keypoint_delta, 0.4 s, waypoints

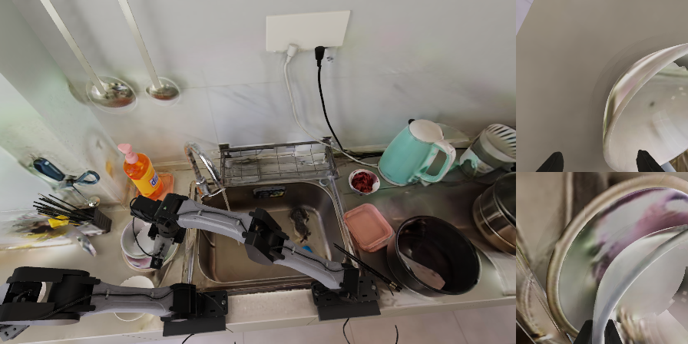R -321 822 315, -34 94 5, -93 -35 12, 11. L -685 832 110, -17 93 31, -64 -35 69, 59. Camera 902, -2 82 57, 100 3 0

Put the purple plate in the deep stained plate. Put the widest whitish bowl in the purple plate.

R501504495492496503512504501 L489510501485498494487502486
